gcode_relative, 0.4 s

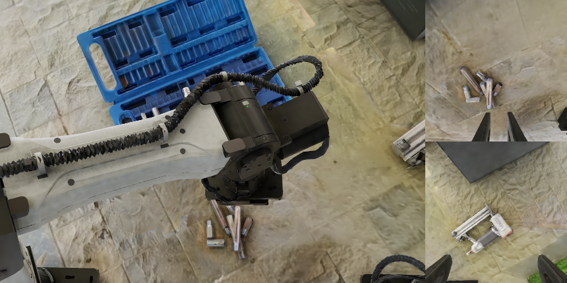R 277 -482 322, 48 -2 -87, -3 -100 1, 94. L 145 -26 98, -6 -7 -100, 1 -100 7, 18. Camera -1 -2 716, 35 4 -94, 2 -100 -4

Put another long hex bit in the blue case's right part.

T2 G91 G1 X-16.5 Y1.5 Z-28.7 A1.0 B0.2 C-1.5 S21.1
